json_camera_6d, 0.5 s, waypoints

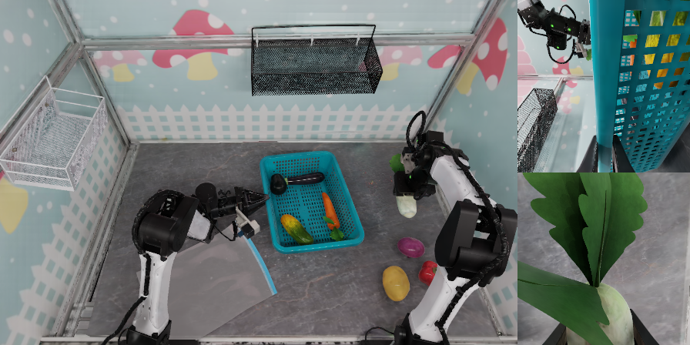R 447 60 944, 6 38 92, 100 3 -7, 46. L 19 81 941, 97 -18 14, 1 64 77, 12. Camera 887, 0 -63 -78
{"right": {"position": [0.447, 0.060, 0.944], "rotation": [0.053, -0.925, 0.376, 0.997, 0.027, -0.075], "gripper": 0.046}, "left": {"position": [0.019, 0.081, 0.941], "rotation": [0.231, 0.750, -0.620, 0.005, 0.636, 0.772], "gripper": 0.012}}

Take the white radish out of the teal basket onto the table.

{"right": {"position": [0.540, 0.037, 0.992], "rotation": [0.000, -0.903, 0.430, 1.000, -0.002, -0.003], "gripper": 0.040}, "left": {"position": [0.019, 0.081, 0.941], "rotation": [0.230, 0.752, -0.618, 0.004, 0.634, 0.773], "gripper": 0.002}}
